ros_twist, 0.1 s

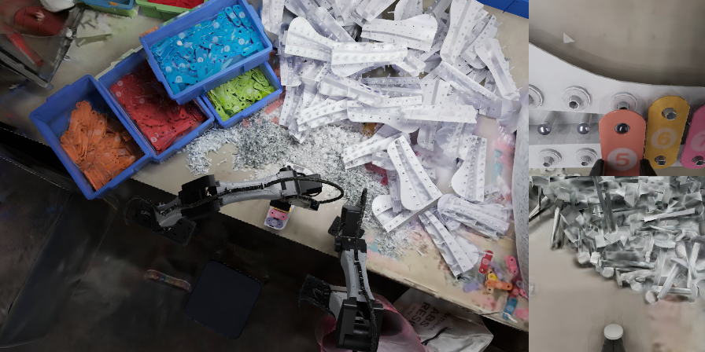R 243 -256 14, 36 -2 -93, -8 -100 -1, 1. L 235 -26 59, -3 2 -100, -100 -6 3, 23. Camera 51 -40 1408, 16 7 -98, 41 -91 0

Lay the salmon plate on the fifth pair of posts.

right_twist: {linear: {x: 0.000, y: 0.000, z: 0.000}, angular: {x: 0.00, y: 0.00, z: 0.00}}
right_gripper: {position: 0.000}
left_twist: {linear: {x: -0.007, y: -0.004, z: -0.016}, angular: {x: 0.01, y: 0.00, z: -0.04}}
left_gripper: {position: 0.012}
